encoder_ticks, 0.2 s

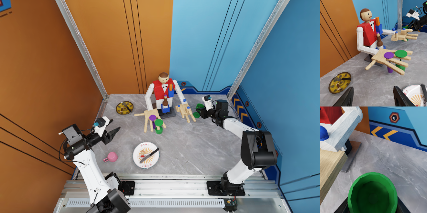R joints 1 96 58 7 -24 -11, 468 -225 157, 76 43 -49, 47 -88 -5, 52. L joints 41 51 52 -51 75 61, 241 296 303, 76 -62 -21, -65 -73 -21, 57. Camera -123 55 885, 64 1 -77, 0 -100 -1
2063,3136,2705,2124,1770,1917,52,2511,2629,2640,1471,2899,2742,57

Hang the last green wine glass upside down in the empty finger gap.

2031,3026,2654,1992,1727,1977,11,2465,2582,2607,1567,2910,2720,58
